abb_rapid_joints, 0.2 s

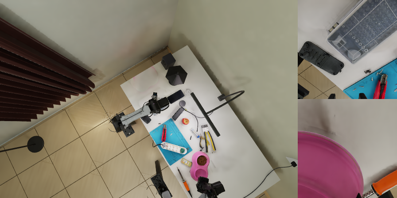R joints -12 95 75 -69 0 32, 290 -366 112, 1 0 -100, -70 -71 -1, 18. L joints -5 92 87 -86 1 -58, 274 274 185, 0 -1 -100, 79 -61 1, 26. Camera 207 216 1360, 7 12 -99, 85 -52 -1
T_ROB_R: MoveAbsJ [-12.5,95.5,74.7,-68.7,0.3,31.8], vmax, fine, tool0;
T_ROB_R: g_MoveTo 17.5;
T_ROB_L: MoveAbsJ [-5.1,91.5,87.0,-85.7,0.7,-57.6], vmax, fine, tool0;
T_ROB_L: g_MoveTo 25.8;

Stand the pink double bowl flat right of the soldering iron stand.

T_ROB_R: MoveAbsJ [-20.2,99.3,78.1,-68.6,-0.3,33.0], vmax, fine, tool0;
T_ROB_R: g_MoveTo 11.0;
T_ROB_L: MoveAbsJ [-5.0,92.1,87.1,-85.9,0.5,-57.5], vmax, fine, tool0;
T_ROB_L: g_MoveTo 26.1;
